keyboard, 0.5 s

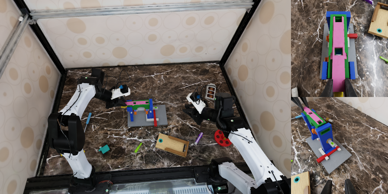R 197 728 399, -69 52 51, 60 0 80, 18. L -112 762 454, 72 69 4, 6 -1 -100, 18. Camera 927, 0 84 54, 100 0 0

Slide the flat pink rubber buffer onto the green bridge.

L> a1 r1 s1 z15
